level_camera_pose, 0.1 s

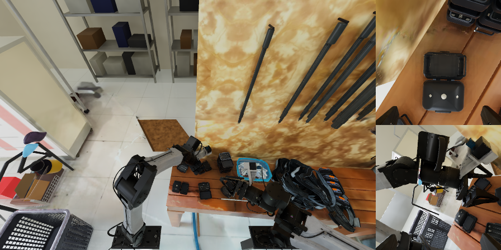R 151 628 257, -80 14 58, 44 80 41, 87. L 52 788 412, 43 88 21, 45 0 -89, 87. Camera 854, -1 74 67, 100 2 0
R538657314420514558544580541087 L513697353543588521545500411087

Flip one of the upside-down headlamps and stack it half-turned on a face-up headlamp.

R538655315420511559542580542087 L515697353544587520543499410087
